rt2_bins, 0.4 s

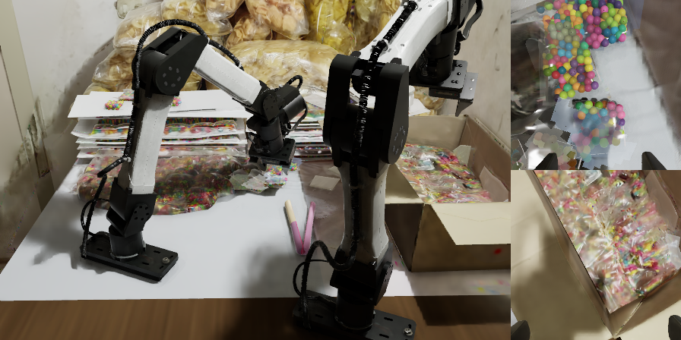R 275 -277 319, 48 -2 -88, -2 -100 2, 94. L 396 65 55, 44 3 -90, 7 -100 1, 56. Camera -629 -319 642, 81 35 -48, 40 -92 0

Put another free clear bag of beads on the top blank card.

0 128 128 128 128 128 128 0 132 130 102 129 132 129 104
